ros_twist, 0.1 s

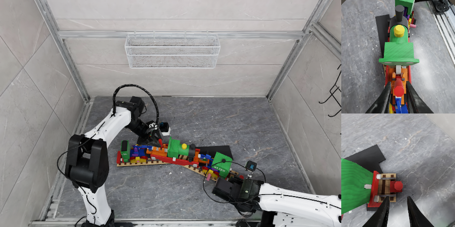R 174 -237 84, 63 -32 -71, -45 -89 1, 33. L 323 110 156, -11 -64 -76, -99 17 0, 28. Camera -120 65 888, 64 -1 -77, 0 -100 1

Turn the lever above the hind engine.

right_twist: {linear: {x: 0.000, y: 0.000, z: 0.000}, angular: {x: 0.00, y: 0.00, z: 0.00}}
right_gripper: {position: 0.034}
left_twist: {linear: {x: -0.001, y: 0.007, z: 0.016}, angular: {x: 0.05, y: -0.07, z: 0.00}}
left_gripper: {position: 0.028}
